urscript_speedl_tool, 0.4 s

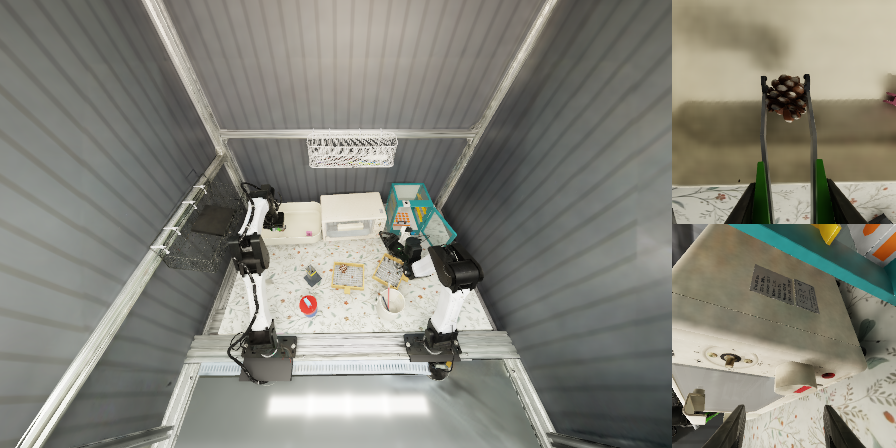R 224 785 564, -48 21 85, 44 90 3, 53. L -298 756 598, -1 99 16, 100 -1 8, 41. Camera 882, -1 77 63, 100 1 0

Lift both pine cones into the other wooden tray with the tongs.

speedl(in_tool([0.000, 0.000, 0.000, 0.00, 0.00, 0.00]), a=5) # right
rq_move(106) # right
speedl(in_tool([0.001, 0.001, 0.001, 0.00, 0.00, 0.00]), a=5) # left
rq_move(155) # left
